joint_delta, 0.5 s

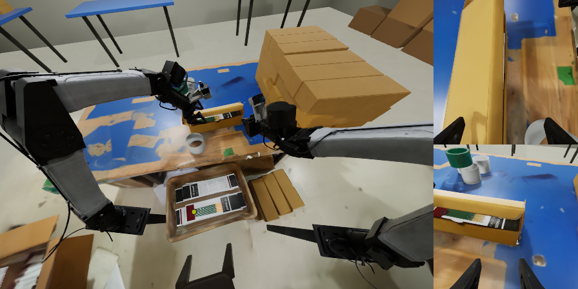R joints 42 109 59 25 11 5, 413 -70 129, 79 45 -43, 50 -87 0, 43. L joints -22 119 95 -38 29 42, 432 133 127, 20 -60 -77, -95 -31 0, 89. Camera 31 17 528, 52 8 -85, 8 -100 -4

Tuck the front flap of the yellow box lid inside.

R500500500500500500499 L500503507502503502501
